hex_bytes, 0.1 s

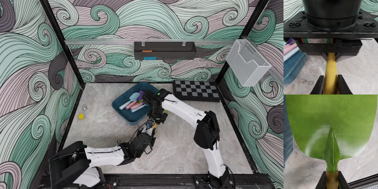R 84 759 424, 0 100 -1, 86 0 -50, 19. L 55 746 374, 45 37 81, 87 0 -48, 24. Camera 884, 0 76 65, 100 0 0

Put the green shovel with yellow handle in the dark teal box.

800800800800800800FFF8087FA7FB800800800FFF
